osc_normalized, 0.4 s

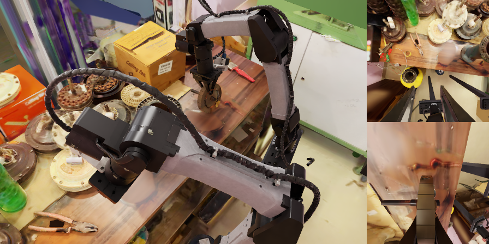R 311 -286 88, -22 7 -97, -94 25 23, 18. L 276 271 310, 46 -3 -89, -4 -100 2, 47. Camera -11 487 879, 31 -57 -76, -87 -48 0

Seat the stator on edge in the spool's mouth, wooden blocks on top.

[-0.022, 0.004, 0.141, 0.046, -0.240, 0.124, 1.00, 0.000, 0.000, 0.000, 0.000, 0.000, 0.000, 0.00]
